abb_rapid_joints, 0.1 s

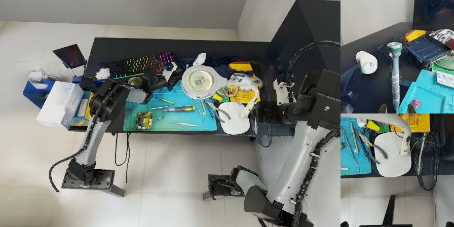R joints -22 63 91 -92 -9 -19, 190 -358 299, 46 -1 -89, -2 -100 0, 93. L joints -29 143 86 51 30 3, 517 -68 74, 51 -85 -9, -86 -51 0, 21. Camera -118 -35 849, 47 1 -88, 4 -100 1
T_ROB_R: MoveAbsJ [-22.2,63.1,90.9,-91.9,-9.3,-18.9], vmax, fine, tool0;
T_ROB_R: g_MoveTo 93.2;
T_ROB_L: MoveAbsJ [-28.8,143.1,86.4,51.1,30.5,3.0], vmax, fine, tool0;
T_ROB_L: g_MoveTo 21.2;

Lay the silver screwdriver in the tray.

T_ROB_L: MoveAbsJ [-28.9,143.2,86.6,51.0,30.4,3.2], vmax, fine, tool0;
T_ROB_L: g_MoveTo 21.6;
